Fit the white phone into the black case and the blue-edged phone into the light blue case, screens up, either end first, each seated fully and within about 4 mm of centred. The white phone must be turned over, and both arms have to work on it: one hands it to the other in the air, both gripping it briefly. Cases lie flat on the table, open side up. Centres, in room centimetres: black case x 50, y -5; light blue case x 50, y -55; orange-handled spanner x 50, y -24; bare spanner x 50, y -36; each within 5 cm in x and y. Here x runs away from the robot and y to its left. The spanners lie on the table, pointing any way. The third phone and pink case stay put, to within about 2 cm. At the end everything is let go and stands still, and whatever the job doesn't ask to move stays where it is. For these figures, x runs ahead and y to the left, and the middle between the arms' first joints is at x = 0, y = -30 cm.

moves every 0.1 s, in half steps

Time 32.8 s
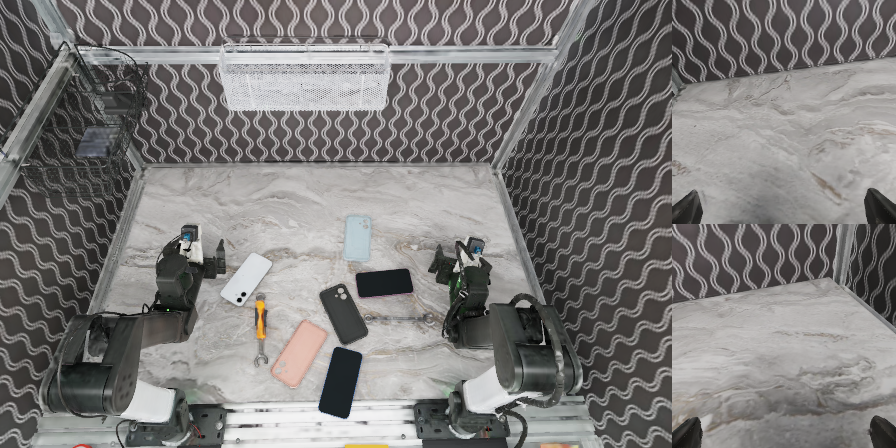C556 R582709372519527594597507479094 L422703376498528596599512499093

R481502482492500500500 L505504495491502502500
R462506464485500503500 L510508490481506504500
R446506444479502504500 L515510487474508505500
R446512434473504505500 L519500487472510507500
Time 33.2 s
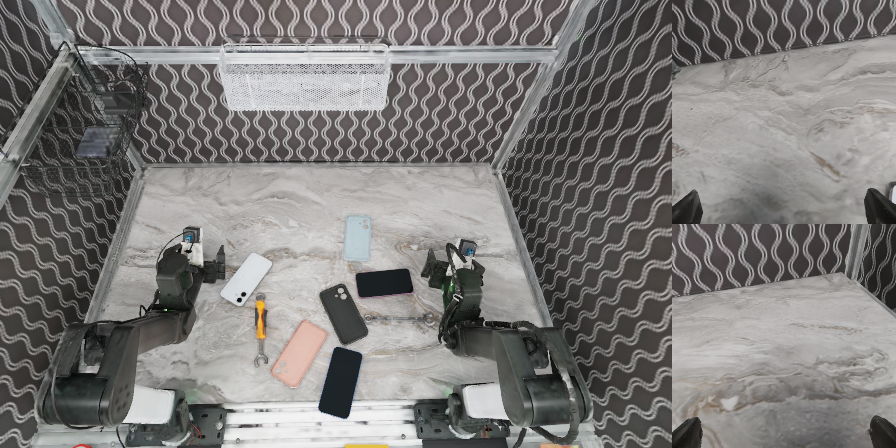C556 R574707368515530594598507483094 L422707373498538593599513497093

R455528430464510505500 L522498490470512506500
R460542425458512504500 L525504489466514507500
R461548421456514503500 L526510485464514507500
R464540425459514502500 L526512481464514507500
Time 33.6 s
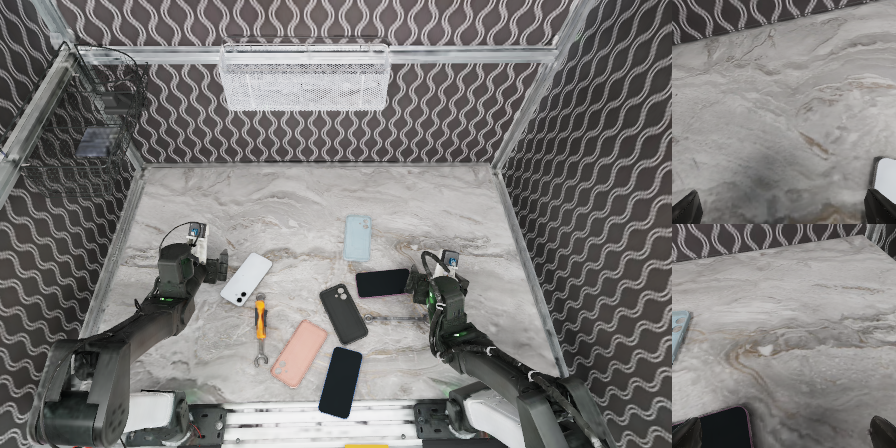C556 R563710357511545589599507484094 L424708371501552585598515490093

R465526430463516503500 L527512479464514507500
R467520430465518501500 L525508478464512507500
R467518430465518501500 L524504480466512507500
R470516427467518500500 L524502480466512507500
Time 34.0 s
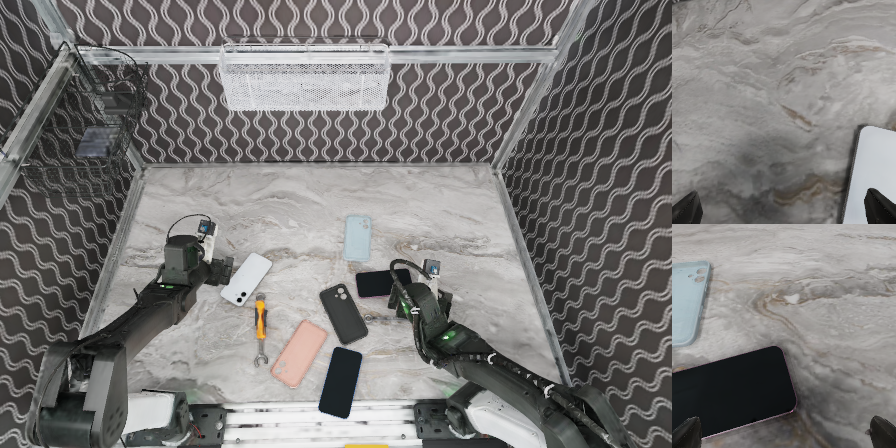C556 R552712347509560580599507484094 L428710369503567575597515482093

R472512427467520500500 L523506478464512507500
R472514427468518498500 L521510476464512507500
R472512429468518498500 L520518473462512507500
R474512427470518496500 L522520472460514506500
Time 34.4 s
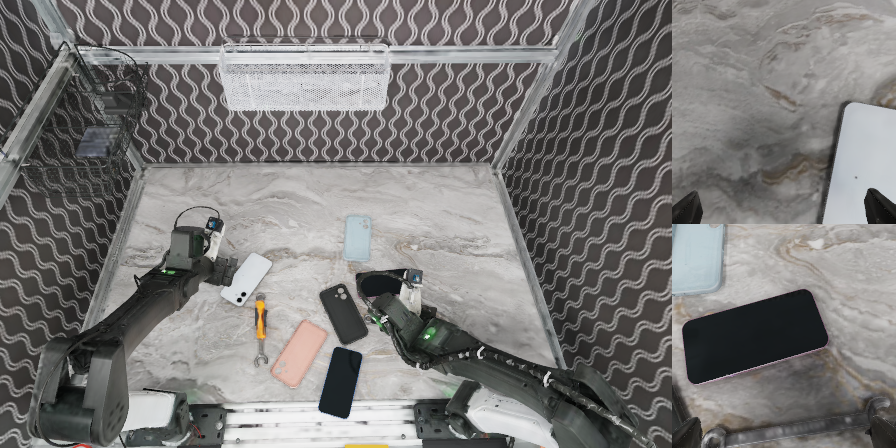C556 R542714337508572569598506483094 L430712366504578563596515475093

R473508429472518496500 L522518472460514506500
R471508431472518496500 L524514474462514507495
R469506431472516496500 L522514470460514506495
R467508430470514498500 L522514470460512506500
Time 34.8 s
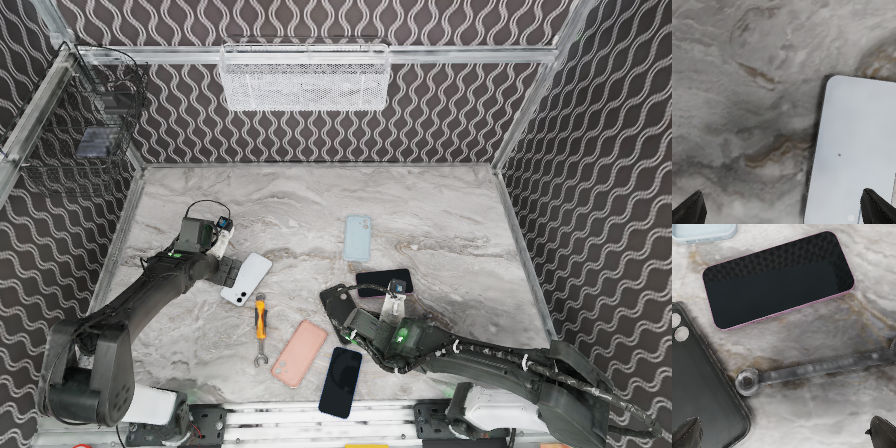C556 R532715327508581559598504480094 L433714364505588548594513467089

R466508428470512498500 L521514467460512506500
R464510425468512498500 L521514466460512508500
R462508425468512498500 L519514465460512508500
R462508425468510498500 L519514465458512508500
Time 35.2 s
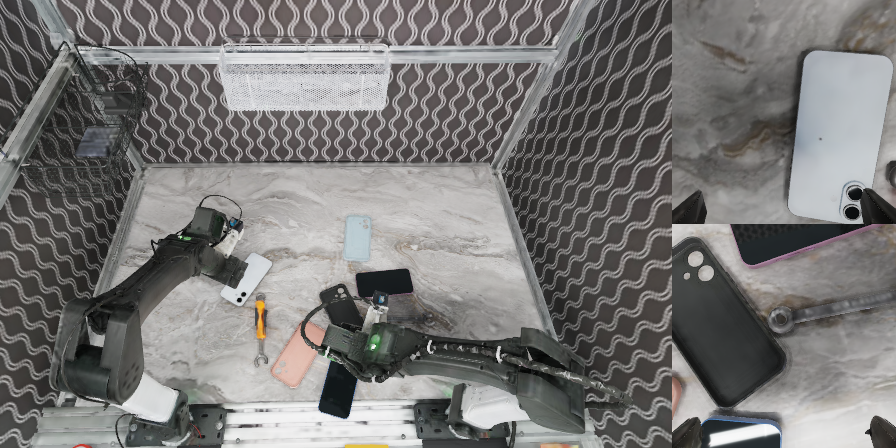C556 R522716317506588547598504478094 L436716361504595532591510460089

R464508427468510496500 L518512463458512508500
R467508430469508494500 L516510462460510506500
R484506448475508493500 L511508464469508504500
R491504455479508492500 L509506465471508504500
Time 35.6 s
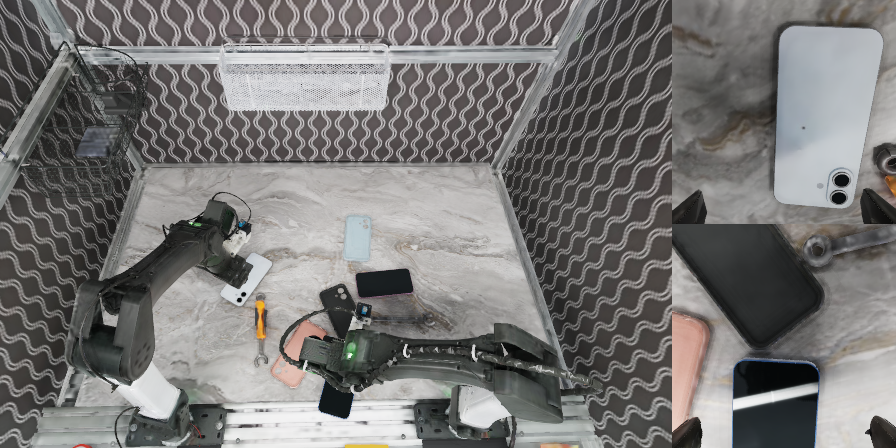C556 R513717309504593536597504477094 L438718359502598519590506456089

R498504461481506492500 L510504469473508505500
R495502462484506491500 L511502476475508503500
R497502465486504491500 L511502476477506503500
R502500472488504489500 L507500475479506502500
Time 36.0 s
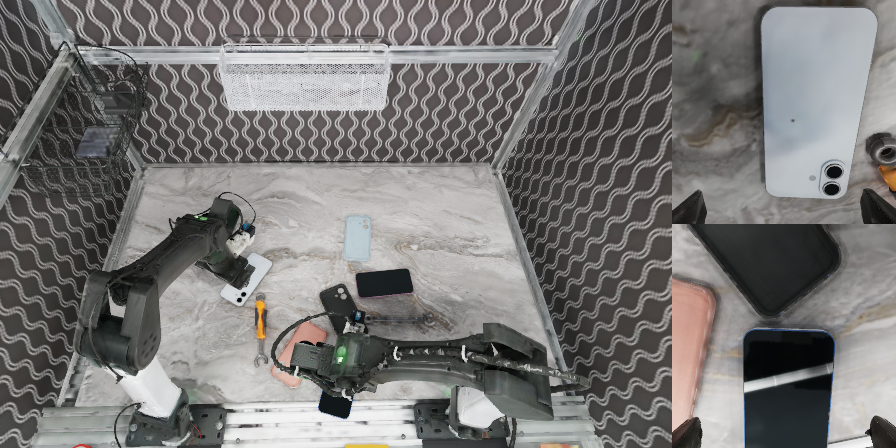C556 R509718303503596528597504475094 L439719357501600509588504453089

R505500476490504490500 L507500477481504502500
R508500479490504490500 L506500479483504503500
R508500479490502488500 L508500479483504503500
R508500479492502488500 L508500479484504501500
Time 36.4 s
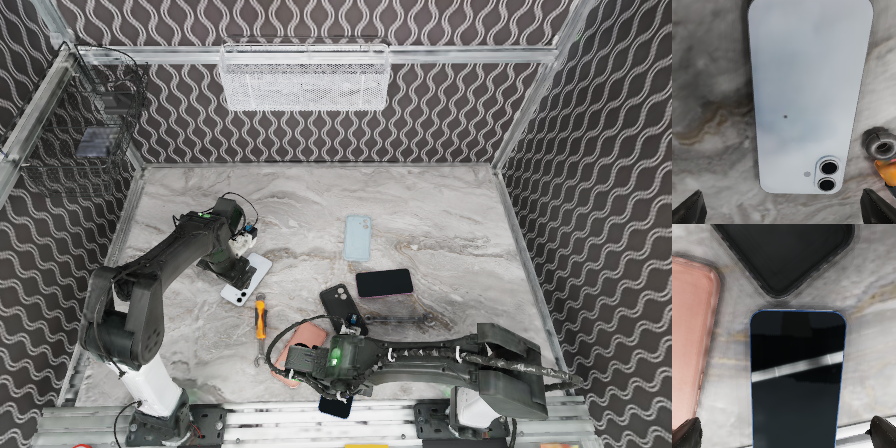C556 R506718301502597524597504475094 L440720356500600505588502452089

R508500481492502488500 L506498481485504501500
R515500487494502489500 L506498483485504501500
R518500491496502489500 L503496484487504502500
R522498494496502487500 L505496485490502500500
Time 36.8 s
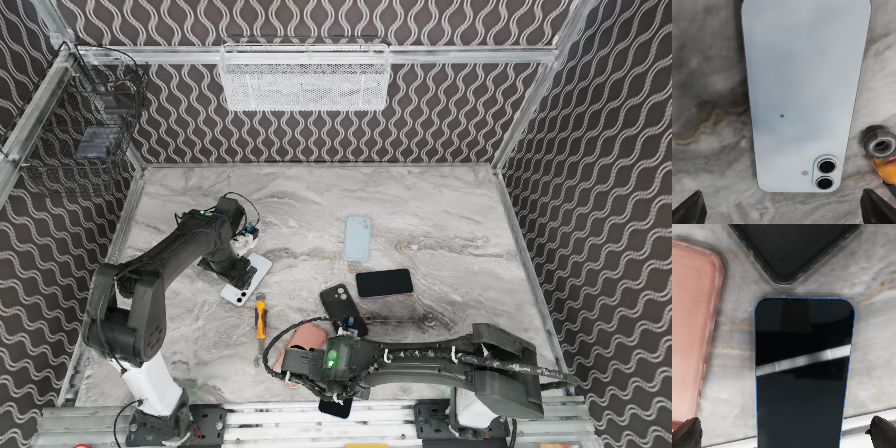C556 R505719299502598522597504475094 L440720356500600502587502451089

R522498494498502487500 L503496484490502500500
R521498496498502487500 L503498486492502500500
R521498496498502487500 L502498492
R519498498498502489500 L501500494
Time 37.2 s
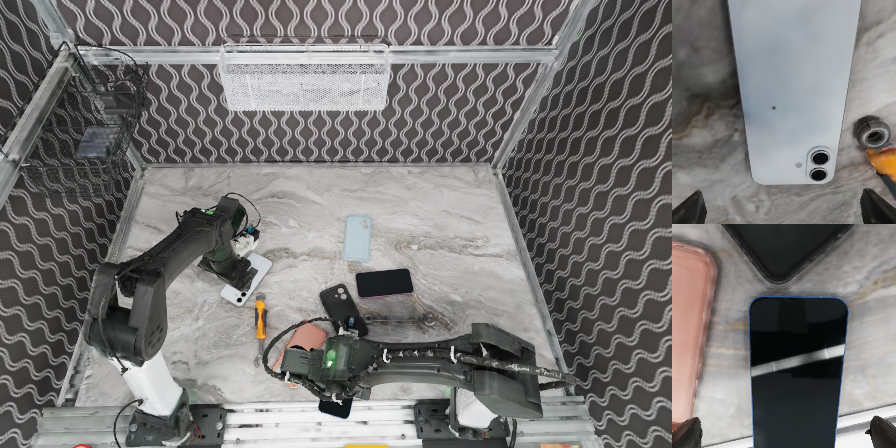C556 R506718299504598521597501474094 L440719354499600499587500450089

R515500497500502492500
R511500498
R506500499
hold
